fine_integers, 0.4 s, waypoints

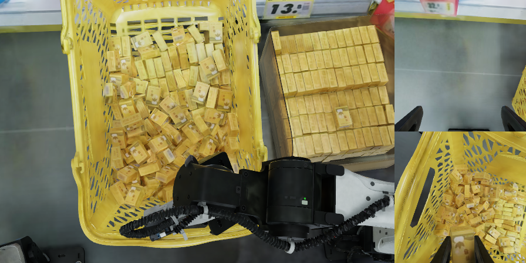R 95 16 276, 26 44 -86, 86 30 42, 28. L 276 395 294, 45 0 -89, 2 -100 0, 94. Camera -19 18 985, 28 -2 -96, -8 -100 0
9545,1636,27584,-16476,-25092,-8312,2778,27554,39473,29422,30563,260,7246,9400

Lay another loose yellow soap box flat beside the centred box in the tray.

12587,-9717,34886,-17477,-23537,-8526,2374,27544,39469,29428,30562,257,7246,9400
